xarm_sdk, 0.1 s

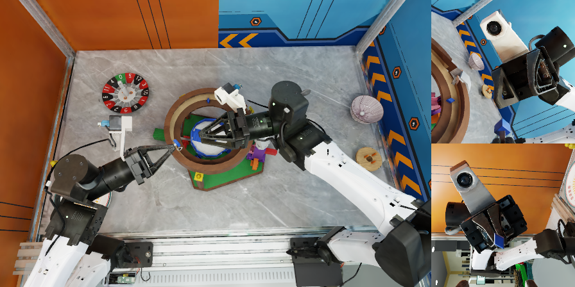R 249 35 314, -18 98 -7, 8 -6 -99, 38. L 226 116 310, 46 -89 -4, -46 -28 84, 3. Camera 33 21 837, 36 -1 -93, -3 -100 0
right.set_servo_cartesian([249.2, 35.0, 314.4, -94.1, -4.2, 10.7])
right.set_gripper_position(347)
left.set_servo_cartesian([225.9, 116.2, 310.3, 92.9, -32.5, 25.9])
left.set_gripper_position(25)

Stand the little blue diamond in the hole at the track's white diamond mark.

right.set_servo_cartesian([249.2, 35.0, 314.3, -94.0, -4.2, 10.8])
right.set_gripper_position(343)
left.set_servo_cartesian([226.1, 116.2, 312.0, 93.1, -32.7, 25.9])
left.set_gripper_position(0)
